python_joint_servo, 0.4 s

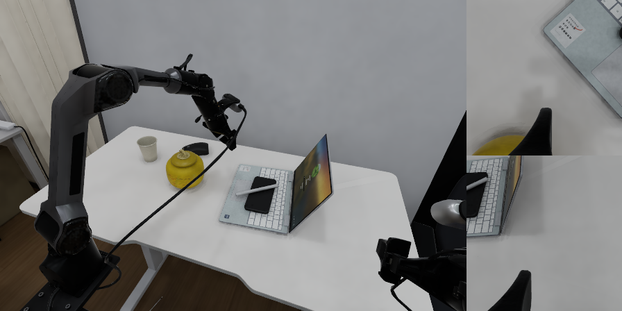R joints 8 -1 -27 1 68 7, 96 -289 294, 79 12 -60, 7 -99 -10, 100. L joints -16 116 -91 -4 46 23, 467 153 186, 34 -19 -92, -59 -81 -5, 81. Camera -189 -102 620, 77 27 -58, 33 -95 0
right.servo_j([0.145, -0.023, -0.476, 0.012, 1.188, 0.125])
right.gripper.move(0.100)
left.servo_j([-0.283, 2.032, -1.588, -0.077, 0.802, 0.401])
left.gripper.move(0.081)

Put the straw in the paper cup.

left.servo_j([-0.468, 2.146, -1.680, -0.093, 0.943, 0.507])
left.gripper.move(0.075)
